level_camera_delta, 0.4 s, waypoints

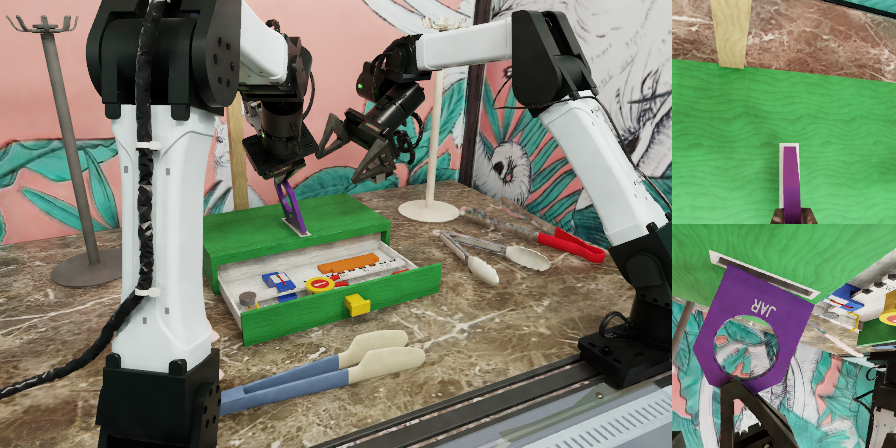R 6 229 814, -68 60 -42, 64 23 -73, 93. L -93 240 790, -12 75 65, 86 -25 44, 8. Camera 410, 0 38 92, 100 0 0

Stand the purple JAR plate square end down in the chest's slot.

R500500500500500500501 L499506501499500500492
